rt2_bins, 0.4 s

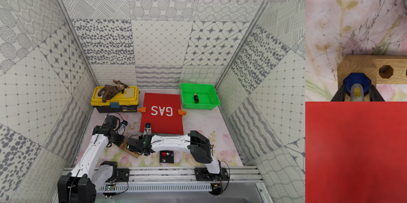R 206 93 89, 67 -5 -74, -8 -100 -1, 34. L 186 273 98, 23 -13 -96, -49 -87 0, 34. Camera -132 80 886, 63 -2 -77, -1 -100 2

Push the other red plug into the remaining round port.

0 123 127 140 128 127 127 161 128 128 128 128 128 128 160
